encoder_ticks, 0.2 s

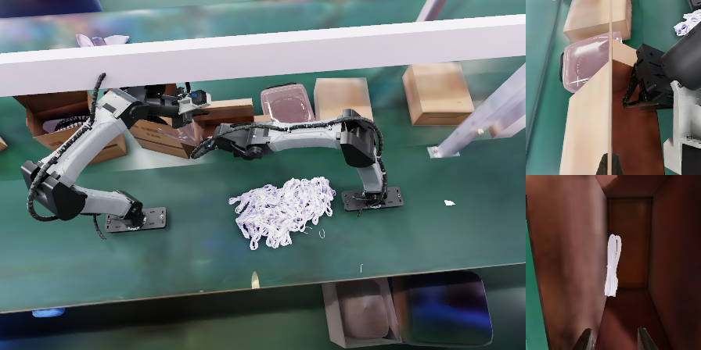R joints 75 116 94 -41 39 -30, 223 36 156, 70 19 -69, 70 1 72, 33. L joints -38 74 73 -43 29 48, 226 121 284, 19 -76 -62, -95 0 -30, 2. Camera -306 -7 1048, 39 -3 -92, -9 -100 -1
2906,3365,3120,1582,2495,1711,33,1614,2890,2873,1554,2375,2592,2

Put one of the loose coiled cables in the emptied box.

2909,3362,3128,1570,2496,1715,34,1614,2890,2873,1554,2375,2592,0
